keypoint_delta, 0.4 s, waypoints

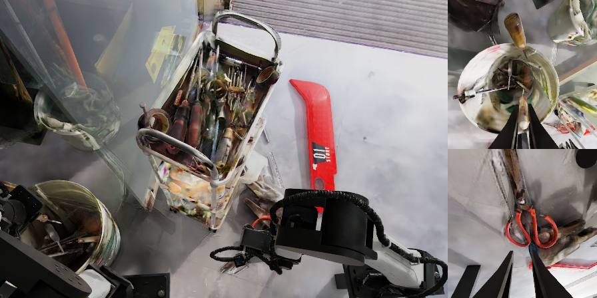R 170 948 119, 3 98 18, -35 -16 92, 28. L -405 712 156, -15 96 24, 63 -10 77, 14. Camera 1044, 3 91 41, 100 -4 0

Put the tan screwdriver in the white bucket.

R496516514493499525484495510 L498591503494496506511495528
